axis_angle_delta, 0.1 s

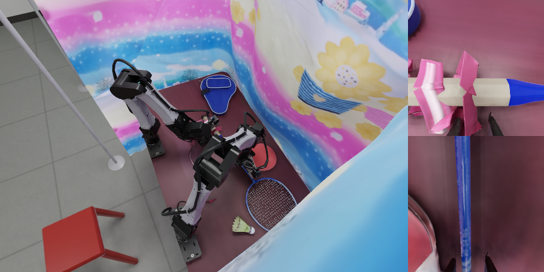R 336 -48 22, -3 0 -100, -98 -18 3, 23. L 269 135 35, 69 14 -71, 18 -98 -2, 23. Camera 17 -389 956, 20 49 -85, 92 -39 0

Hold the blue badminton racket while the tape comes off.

right position: 0.3 0.0 0.2; rotation: -0.09 -0.96 -0.28 0.4; gripper: 2.2
left position: 0.0 0.0 -0.1; rotation: -0.27 0.56 -0.78 0.1; gripper: 2.2
